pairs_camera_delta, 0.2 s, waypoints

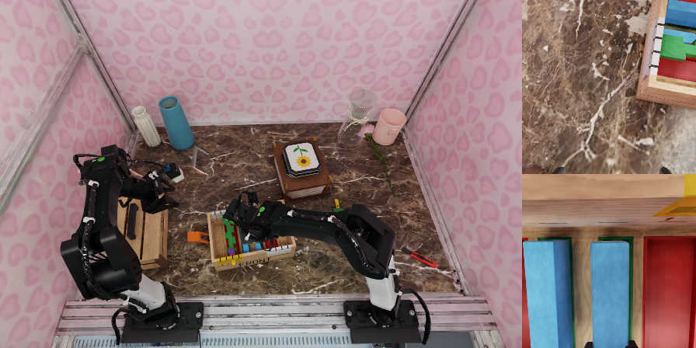R -14 186 935, -7 27 96, 98 -15 11, 17. L -260 67 868, 59 25 77, 36 78 -52, 54. Camera 940, -2 -55 -83

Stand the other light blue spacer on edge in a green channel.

R: position x=+1 y=-3 z=+0 rotation rx=+0.4 ry=+0.4 rz=+0.2 grip=-17 | L: position x=+0 y=+0 z=+0 grip=+1
